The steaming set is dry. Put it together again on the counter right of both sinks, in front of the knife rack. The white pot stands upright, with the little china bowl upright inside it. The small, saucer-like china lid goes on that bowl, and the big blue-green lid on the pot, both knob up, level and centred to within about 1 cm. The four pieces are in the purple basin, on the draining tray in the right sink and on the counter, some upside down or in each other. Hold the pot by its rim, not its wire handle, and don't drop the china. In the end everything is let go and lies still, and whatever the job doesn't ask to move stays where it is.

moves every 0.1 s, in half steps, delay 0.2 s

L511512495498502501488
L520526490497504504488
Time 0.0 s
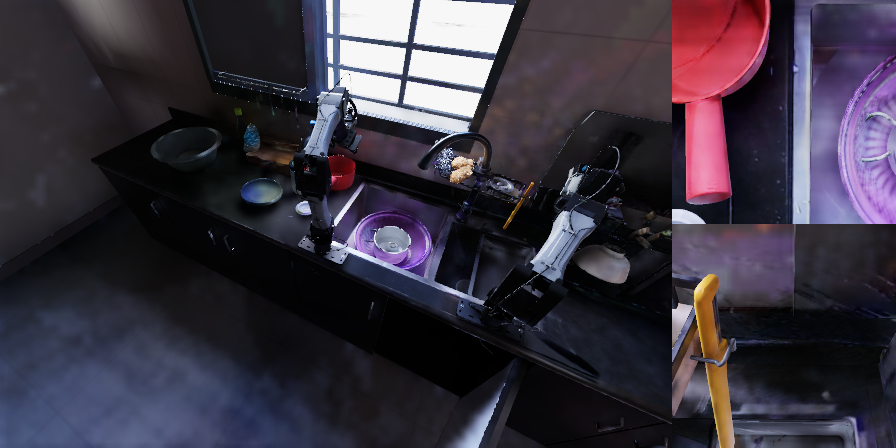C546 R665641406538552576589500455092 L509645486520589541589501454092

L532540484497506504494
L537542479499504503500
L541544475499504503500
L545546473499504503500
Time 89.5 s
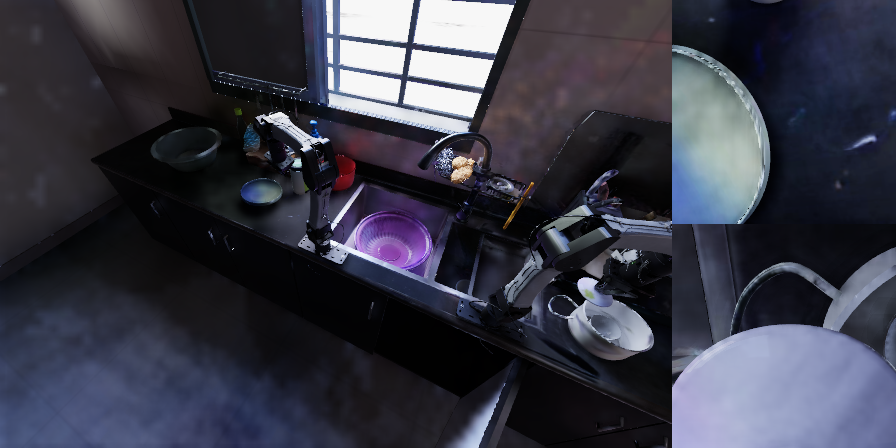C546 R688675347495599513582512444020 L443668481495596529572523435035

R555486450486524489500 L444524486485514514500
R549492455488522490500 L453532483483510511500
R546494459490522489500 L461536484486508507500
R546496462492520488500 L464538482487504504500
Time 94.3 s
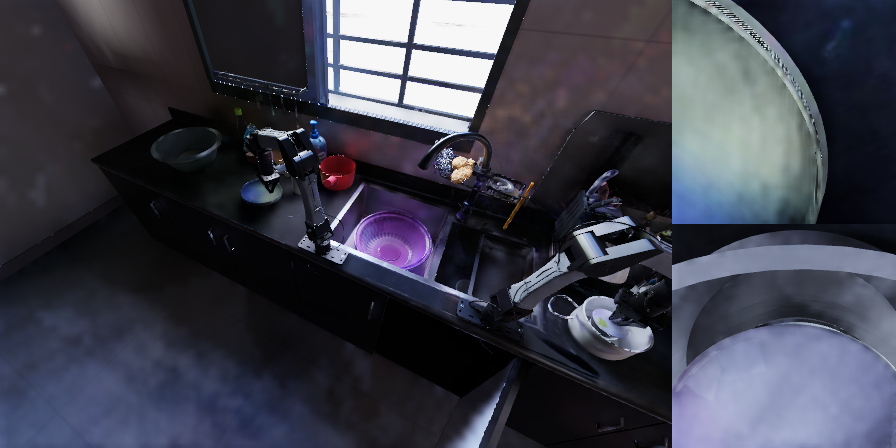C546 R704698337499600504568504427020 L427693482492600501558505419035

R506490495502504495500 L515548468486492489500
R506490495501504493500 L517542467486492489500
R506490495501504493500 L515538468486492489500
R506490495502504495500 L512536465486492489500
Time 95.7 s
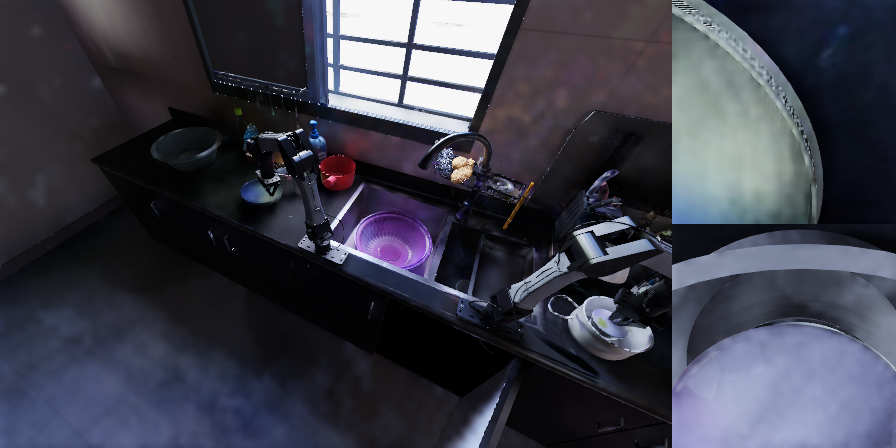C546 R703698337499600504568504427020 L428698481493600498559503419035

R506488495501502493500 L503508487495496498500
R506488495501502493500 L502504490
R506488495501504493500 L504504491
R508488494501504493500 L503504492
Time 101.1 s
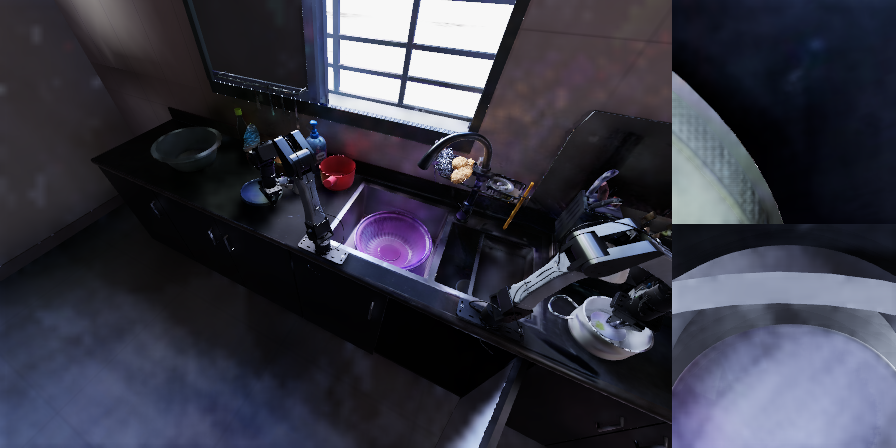C546 R705702337502600505567502426020 L427707479494600496561500421035

hold
R500498500498500501526 L501498502502500499465
R500498500498500501526 L501498502502500499465
R500498500500500500516 L501496502502502499489
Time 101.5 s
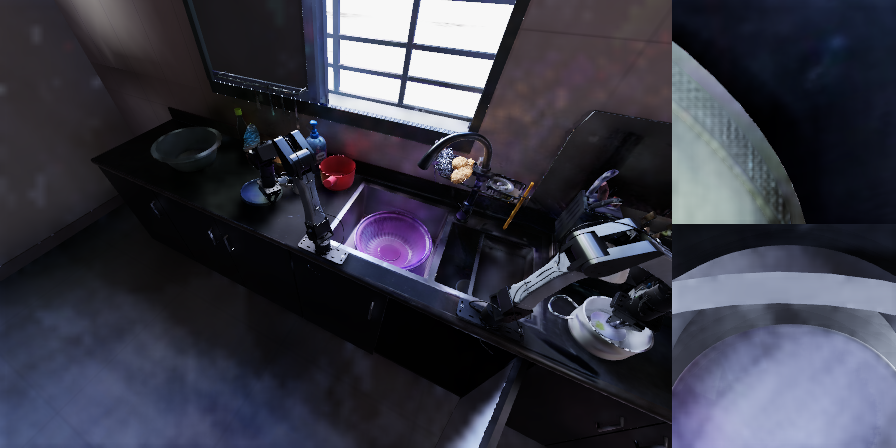C546 R705702337502600505567502426029 L427707479493600496561501421011

L501496502500502500493
L501496502502500499493
L501496502502500499493
L501496502
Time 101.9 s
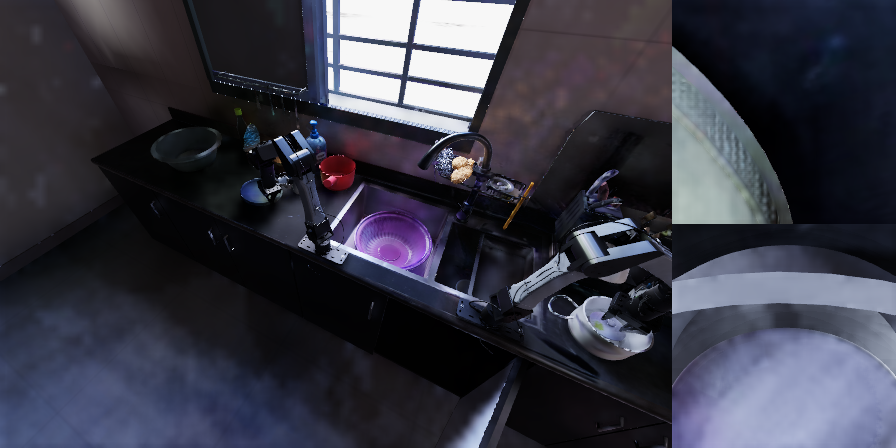C546 R705702337502600505567502426045 L427708479493600497561501421008

L501496502
L501496502
L502496504
L501496502
L501496502
L501496502
L501496502
L501496502
L500496504
L500498504
L500496504
L500496504
R504478500 L498484510504502503493
R507458501497498499500 L496472518504504504493
R513438500497498495500 L494462519504504504493
R514430497498500492500 L491454522508504507493
R512448496496500493500 L486458525509504509493
R510450497497500490500 L486458525509504509493
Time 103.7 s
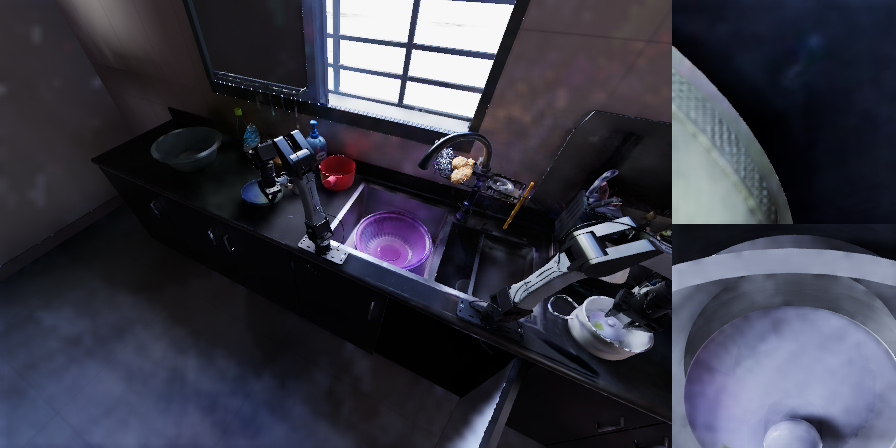C546 R704697337500600506567504426045 L428707478495600494561498421008

R508448498498500492500 L487460522509504509493
R506446499498500492500 L487462522509502509493
R511448499497500490500 L487462522509502509493
R508456498498500492500 L487462522509502509493
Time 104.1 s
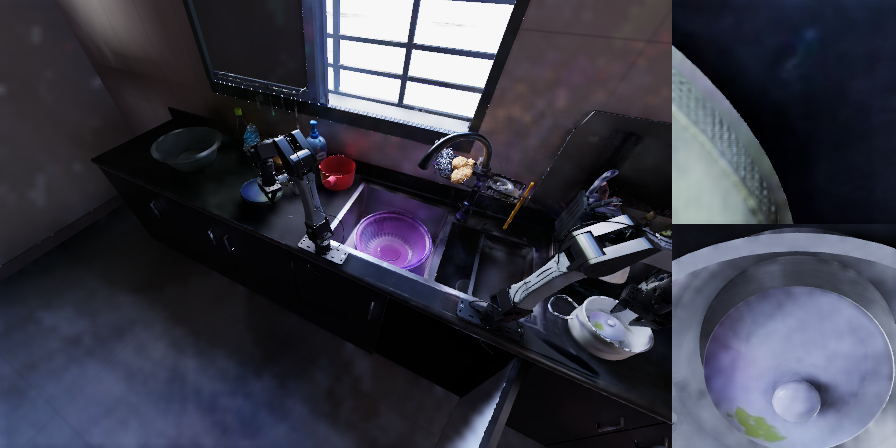C546 R704690337500600506567505426045 L428704478495600494561498421008

R508462498499500494500 L485464523509502509493
R508464498499500494500 L485464523509502509493
R508466498499500494500 L487464522508502507493
R508472498499500494500 L486466521508502507493
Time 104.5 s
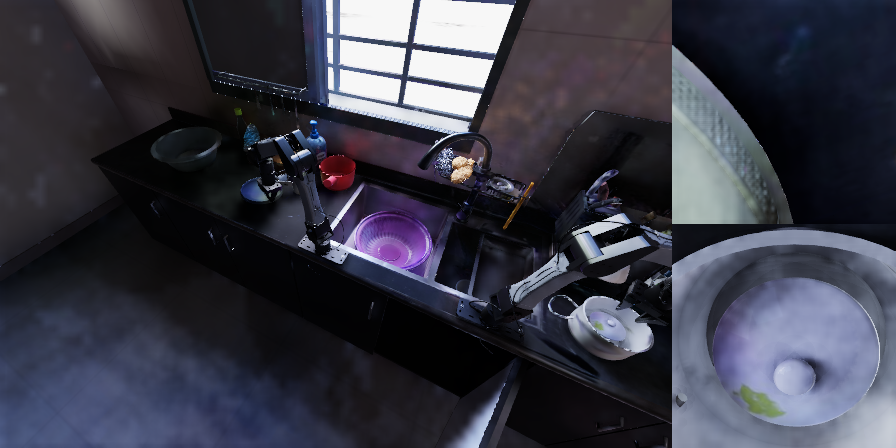C546 R704686337500600506567504426045 L428703477496600494561498421008

R508478498 L486466521508502507493
R505484497 L487468518508500507493
R505486497 L485468519508500507493
R505488497 L485470519509502509493
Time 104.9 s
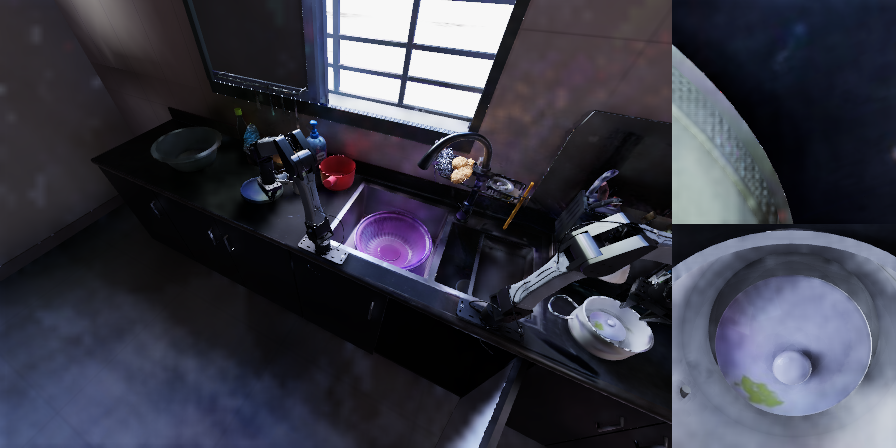C546 R704684337500600506567504426045 L429702477496600493561497421008

R506488499 L484472521509502509493
R506488499 L485472519509502509493
R506486499 L485472519509500509493
R506488499 L485472519508500507493
R506488499 L485474519508502507493
R506488499 L483474520509502509493
R506488499 L483474520509500509493
R506488499 L487474518508502507493
R504490498 L487474518508502507493
R502492499 L485474519508500507493
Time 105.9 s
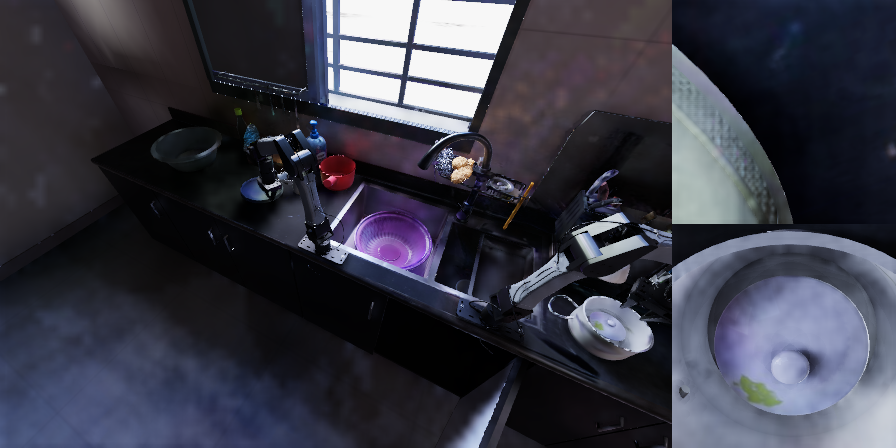C546 R705683337501600506567503426045 L429702477497600493561497421008

R500492500 L485474519508500507493
R500492500 L485474519509502509493
R500494500 L483474520509502509493
R500494500 L487474518508502507493
R500494500 L487474518508500507493
R500494500 L485474519508500507493
R500494500 L485474519508502507493
R500494500 L485474519509502509493
R500496500 L483474520509502509493
L487474518508502507493
L487474518508500507493
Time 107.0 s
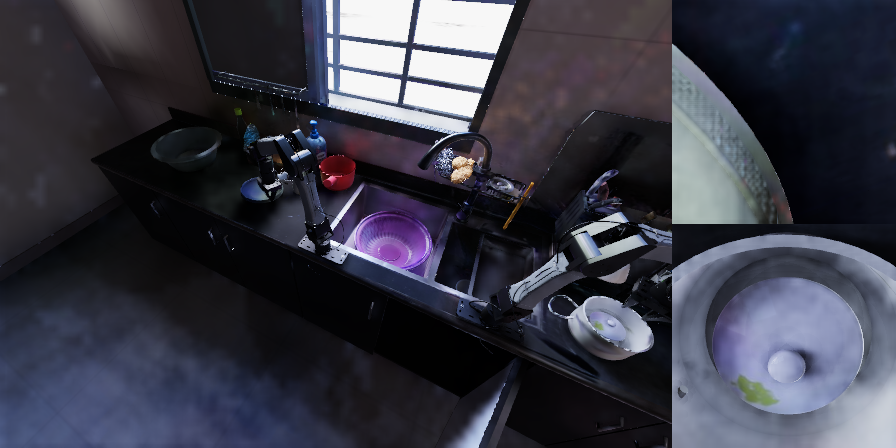C546 R705682337502600505567503426045 L429702477497600493561497421008

L485474519508502507493
R492488511502502499500 L485446528514500511493
R487476522504502500500 L485418537518500513493
R468476534508508503521 L498404532521494510493
R458484541511514504521 L513404525521488507493
R445492555513520504509 L536422509518478500493
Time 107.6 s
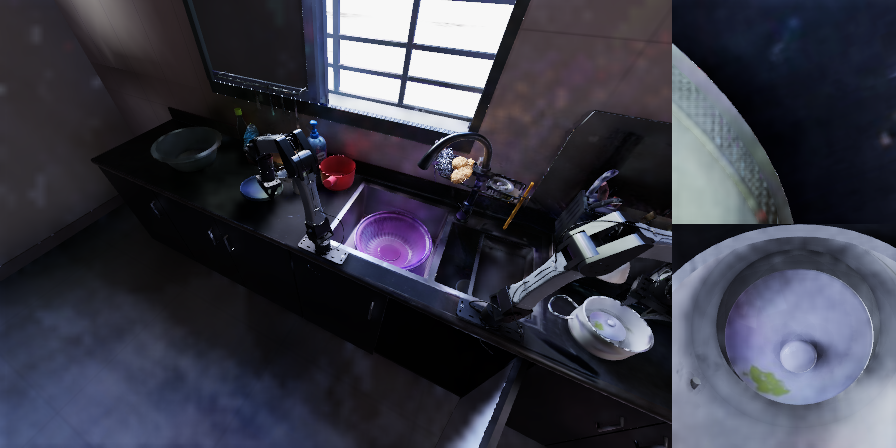C546 R703680338502600507566504425050 L429697477496600494561498421008

R430504562518524509500 L554440495515472495493
R448514548514518511500 L539458503513478498493
R448514548516520510500 L547464501513476496493
R439518553519522511500 L560472490511472490493
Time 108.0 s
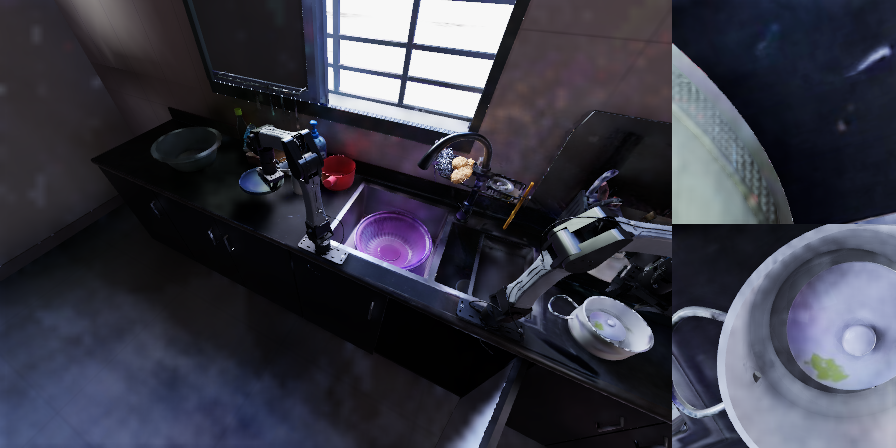C546 R694675345505599513559508419065 L435685475498600501570502429008

R428516561521526512500 L574470483511466486493
R428510565522526509500 L580464485513464485493
R428512567523526511500 L578464490515464486493
R428514567526526512500 L580468491513466482493
